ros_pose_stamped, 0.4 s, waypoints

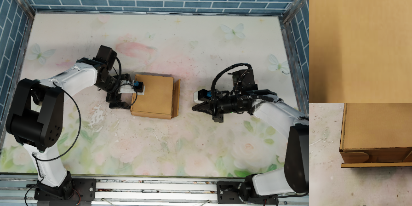R 277 -136 67, 6 81 -58, 100 -8 -1, 0. L 337 108 16, -5 -52 -85, -100 8 1, 83. Camera 0 9 839, 36 0 -93, 2 -100 0
right_pose: {position: {x: 0.2771, y: -0.1358, z: 0.0674}, orientation: {x: -0.656, y: -0.602, z: -0.334, w: 0.311}}
right_gripper: {position: 0.0000}
left_pose: {position: {x: 0.3367, y: 0.1075, z: 0.0158}, orientation: {x: 0.654, y: -0.705, z: 0.183, w: 0.203}}
left_gripper: {position: 0.0832}

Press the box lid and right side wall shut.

right_pose: {position: {x: 0.3189, y: -0.1101, z: 0.0480}, orientation: {x: -0.661, y: -0.600, z: -0.325, w: 0.312}}
left_pose: {position: {x: 0.3369, y: 0.1073, z: 0.0159}, orientation: {x: 0.654, y: -0.705, z: 0.184, w: 0.204}}
left_gripper: {position: 0.0835}
